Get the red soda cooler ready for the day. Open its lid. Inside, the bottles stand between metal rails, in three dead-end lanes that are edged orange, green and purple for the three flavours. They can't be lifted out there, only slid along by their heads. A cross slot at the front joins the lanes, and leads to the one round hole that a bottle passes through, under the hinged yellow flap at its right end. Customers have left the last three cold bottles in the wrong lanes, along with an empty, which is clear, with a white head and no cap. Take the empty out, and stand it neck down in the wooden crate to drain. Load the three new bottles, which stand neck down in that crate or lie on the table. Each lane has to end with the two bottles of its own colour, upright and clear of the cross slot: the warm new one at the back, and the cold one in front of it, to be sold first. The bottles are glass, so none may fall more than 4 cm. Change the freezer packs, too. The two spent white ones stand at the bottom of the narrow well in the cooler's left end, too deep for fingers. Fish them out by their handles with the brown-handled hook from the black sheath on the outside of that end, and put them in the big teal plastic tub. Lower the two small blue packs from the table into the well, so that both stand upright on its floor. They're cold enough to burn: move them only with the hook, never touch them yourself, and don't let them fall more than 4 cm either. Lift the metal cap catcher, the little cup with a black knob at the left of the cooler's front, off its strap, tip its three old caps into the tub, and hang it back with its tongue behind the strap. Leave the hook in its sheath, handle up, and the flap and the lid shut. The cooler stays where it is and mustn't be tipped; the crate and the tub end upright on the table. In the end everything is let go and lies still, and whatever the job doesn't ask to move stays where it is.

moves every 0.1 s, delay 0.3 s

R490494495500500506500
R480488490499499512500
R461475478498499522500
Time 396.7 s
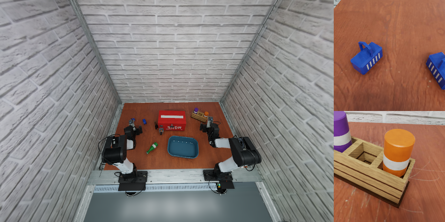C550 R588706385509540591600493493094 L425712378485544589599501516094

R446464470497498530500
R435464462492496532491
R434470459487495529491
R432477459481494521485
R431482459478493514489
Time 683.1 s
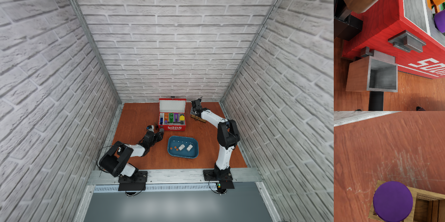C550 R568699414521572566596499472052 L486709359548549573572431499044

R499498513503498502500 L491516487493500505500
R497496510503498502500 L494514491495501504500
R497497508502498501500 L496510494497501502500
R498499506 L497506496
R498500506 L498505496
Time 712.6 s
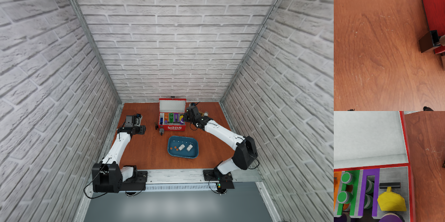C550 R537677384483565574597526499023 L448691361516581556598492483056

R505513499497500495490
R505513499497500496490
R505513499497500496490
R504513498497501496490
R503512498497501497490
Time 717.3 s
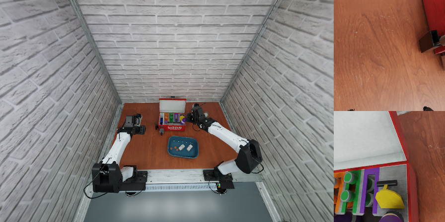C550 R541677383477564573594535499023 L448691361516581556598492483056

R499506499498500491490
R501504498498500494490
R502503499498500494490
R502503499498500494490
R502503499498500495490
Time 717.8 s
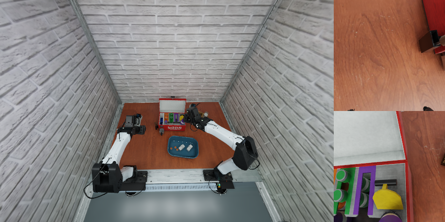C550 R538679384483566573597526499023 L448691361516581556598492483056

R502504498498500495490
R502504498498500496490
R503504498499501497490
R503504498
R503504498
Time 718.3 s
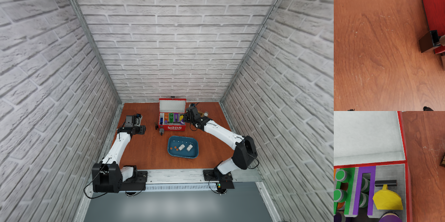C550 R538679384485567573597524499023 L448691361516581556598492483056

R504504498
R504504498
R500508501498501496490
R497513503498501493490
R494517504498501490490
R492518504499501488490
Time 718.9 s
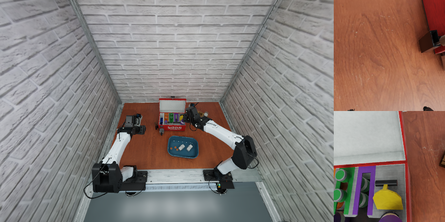C550 R537679384485567573597522499023 L448691361516581556598492483056

R492515504499501488490
R492513504500501487490
R494518504500501490490
R495524504501501492490
R497527504502501496490
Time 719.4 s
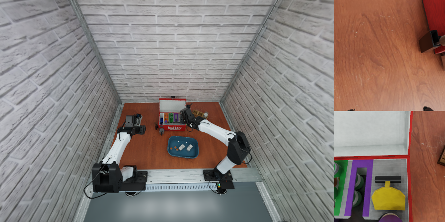C550 R534685384494570571600509499023 L448691361516581556598492483056

R498531503
R497526503
R494518504503500503490
R494509505503500503490
R494504504503500503490
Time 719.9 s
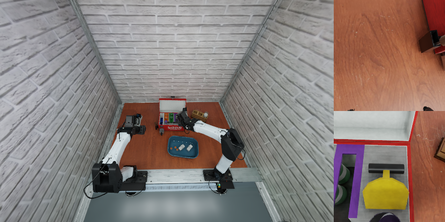C550 R533696384502571570600498499023 L448691361516581556598492483056

R495502504503500503490
R495501503503500503490
R495501503503500503490
R495501503503500503490
R495501503502500503490
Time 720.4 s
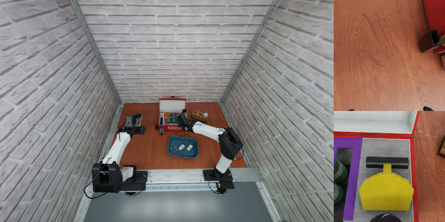C550 R533699384503571570600497499023 L448691361516581556598492483056

R495501502501500503490
R495501501
R496501500
R497501499
R498501499
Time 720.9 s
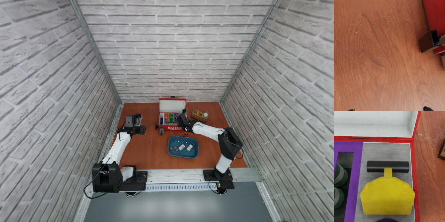C550 R533699385503569572600498498023 L448691361516581556598492483056

R498501499
R498501499
R498501499
R498501499
R498501499
R498501499
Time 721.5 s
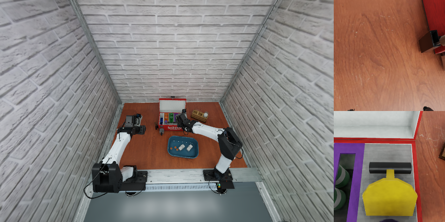C550 R532699385502569573600499498023 L448691361516581556598492483056

R498501499
R499501499
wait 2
R499494500
R499488502
R492488502
R485489502
R478490504
R475491504502501499490
R479490505503503499490
R483491503503503498490
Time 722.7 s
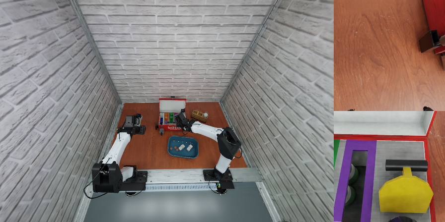C550 R528699384499571570600501500023 L448691361516581556598492483056

R494491503503504498490
R500491503503504498490
R505491503503503498490
R505491503503503497490
R505491503503502497490
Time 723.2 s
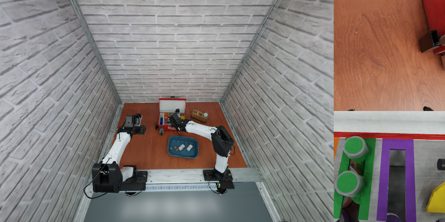C550 R518699384498571570600502501023 L448691361516581556598492483056

R505491503503502497490
R504491503502502497490
R504492503502502498490
R503493503
R502497502
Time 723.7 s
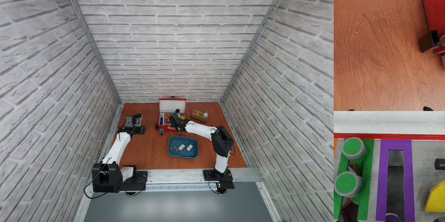C550 R519698384499571571600502500023 L448691361516581556598492483056

R502498502
R501498502
R500498502
R500498502
R500498502
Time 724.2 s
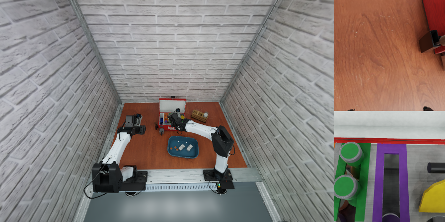C550 R519697385501570572600500498023 L448691361516581556598492483056

R500498502
R500498501
R500498501
R500499501
R499498501
R499498501
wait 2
R501498506
R503497512
R503498522500505500490
R503501529499508500490
R503504537500514499490
R504502541501517501490
R505503535500518500490
R506504530499517499490
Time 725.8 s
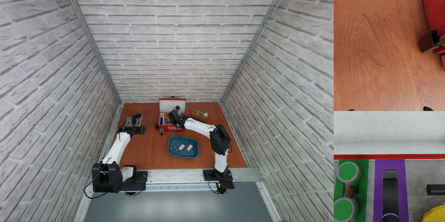C550 R520695392505569572600500494023 L448691361516581556598492483056

R505508516499512499490
R504513506499507499490
R504510501500505499490
R504509501500504499490
R504509501500503498490
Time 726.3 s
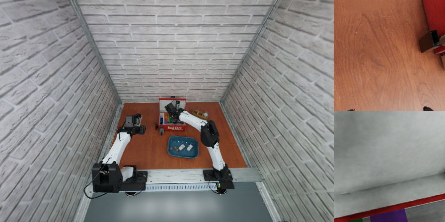C550 R520696405517570570597501476023 L448691361516581556598492483056

R504509501500502498490
R504509501500502498490
R503509501500502498490
R503509500500502498490
R503509500
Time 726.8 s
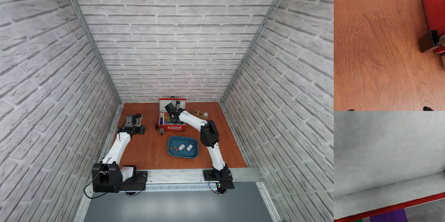C550 R520696405517570570597502474023 L448691361516581556598492483056

R502506500
R501504500
R501503499
R501503499
R500503499
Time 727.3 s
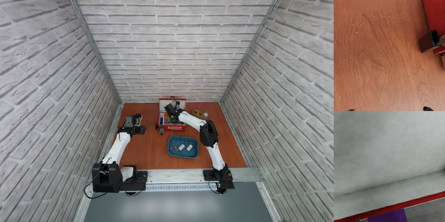C550 R520697405519569570596501473023 L448691361516581556598492483056

hold
hold
hold
R500500499499500500514
R500500499499500500512
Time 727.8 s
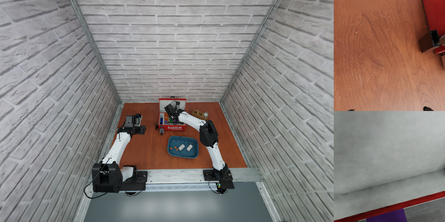C550 R520698405520569570596501473023 L448691361516581556598492483056

R500500499499500500510
R500501498
R500501498
R500501498
R498491495
R496480491498498500500
R494474489
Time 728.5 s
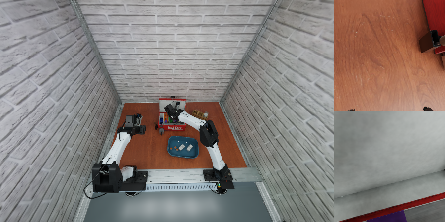C550 R520698406520568570596501472034 L448691361516581556598492483056

R494473487
R483476478499494500500
R472479469500491501500
R457484457499486501506
R448484448499483502506
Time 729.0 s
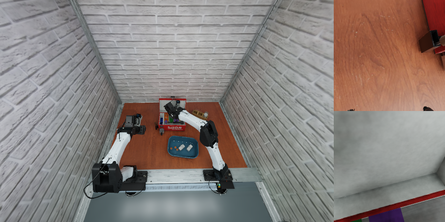C550 R520693405520569569596500472034 L448691361516581556598492483056

R450486450499483502505
R455490455499485502500
R470494469499489502500
R481497480499492502500
R492506492499495502500
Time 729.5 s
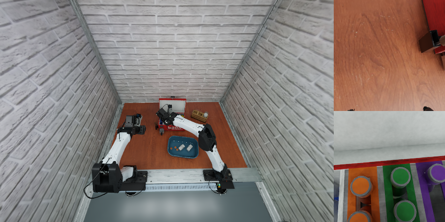C550 R502692389509570571599499489040 L448691361516581556598492483056

R497512500500496502500
R499515502500497502500
R499515504500497502500
R497507503500497503500
R497502502500497502500
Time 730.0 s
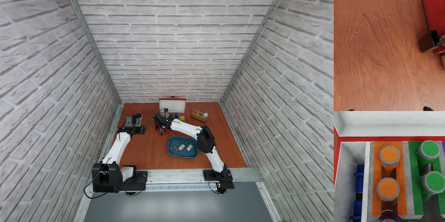C550 R497697384505571570600498496040 L448691361516581556598492483056

R497501500500497502500
R497501498499497501500
R498501498
R498501497499497500500
R499500497
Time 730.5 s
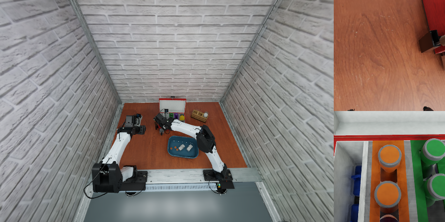C550 R497699385503570571600500495040 L448691361516581556598492483056

R499499498
R499497499
R500497498
R500497498
R500497498
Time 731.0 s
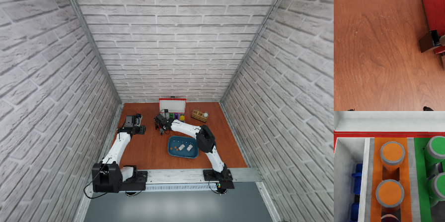C550 R497700385502571571600500497040 L448691361516581556598492483056

R500497498
R501497498500500500460
R501497499500500500460
R501497499500500500478
R501497499500500500478
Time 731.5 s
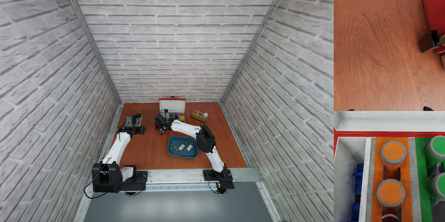C550 R496700385501571571600500498031 L448691361516581556598492483056

R501497499500500500478
R501497499
R501497499
R501497499
R501497499
R500498499
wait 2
R499495501
R499491503
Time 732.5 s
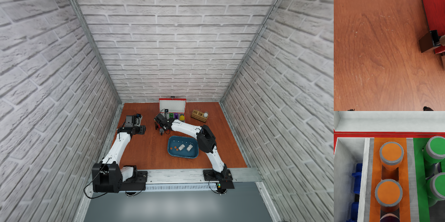C550 R497700385501571570600500498023 L448691361516581556598492483056

R506491502
R514491502
R522493501
R528497501
R529501502
R528501502
R527502502
R526502502
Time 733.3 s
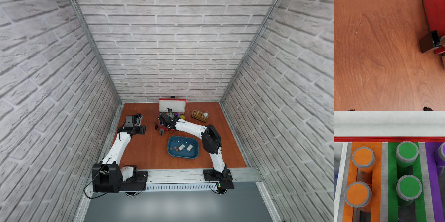C550 R505697385502571570600500497023 L448691361516581556598492483056

R523501502
R520501503
R511501503
R503502503
R498502503
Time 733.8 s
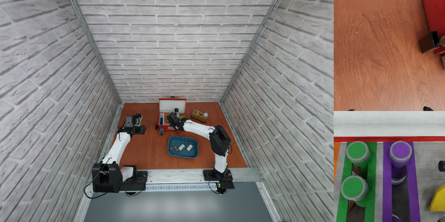C550 R518697385502571570600500497023 L448691361516581556598492483056

R498501503
R498502503
R498501503
R498501503
R498501503
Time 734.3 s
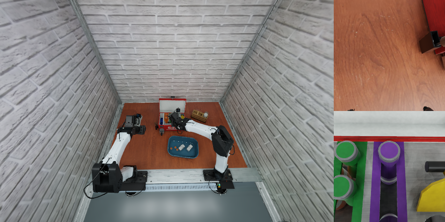C550 R520697385502572570600500498023 L448691361516581556598492483056

R498501503
R498501503
R498501503
R499501503
R500501503
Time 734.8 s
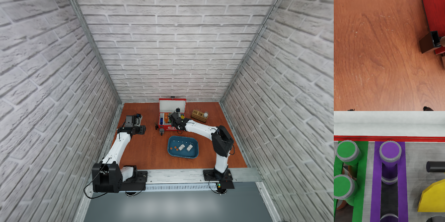C550 R520698385501572570600500498023 L448691361516581556598492483056

R500501503
R501501503
R501501502
R501502502
R501502501
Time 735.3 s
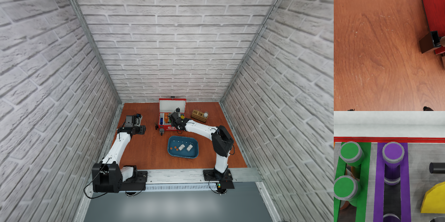C550 R519697385500571570600501499023 L448691361516581556598492483056

R501502501
R501502501
R501502501
R501502501
hold
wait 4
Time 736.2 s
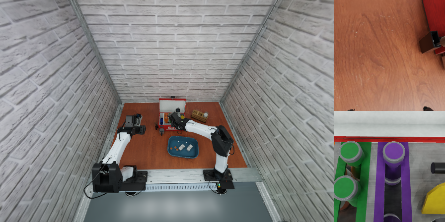C550 R519698385500571570600501499023 L448691361516581556598492483056

R501498505
R502498510
R502497518500503500490
R501495525501506500490
R499494526501508501490
R502496523500510500490
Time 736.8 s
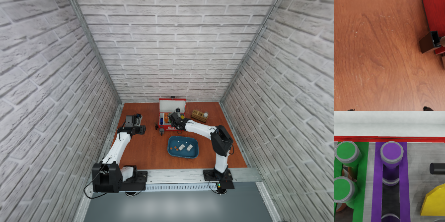C550 R520699386502571570600500498023 L448691361516581556598492483056

R502502513499507500490
R503506505499505500490
R503506498498502500490
R502503498
R501503497
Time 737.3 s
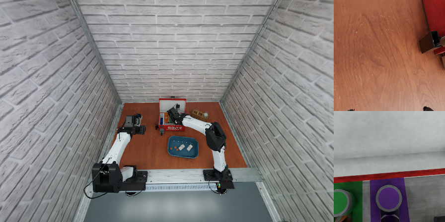C550 R520698397508570571599500489023 L448691361516581556598492483056

R501503497
R501503498
R502503498
R501503498
R501502498
R501502498
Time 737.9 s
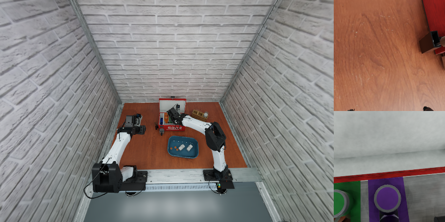C550 R520699397508570571599501488023 L448691361516581556598492483056

hold
hold
R500500499500500499514
R500500499500500499512
R500500499500500499510
hold
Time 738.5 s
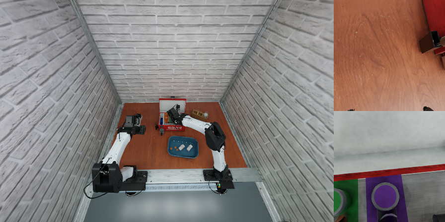C550 R520699396509571570599501487023 L448691361516581556598492483056

hold
hold
R498490496
R496481493
R497471490499499500500
R497464488498498501500
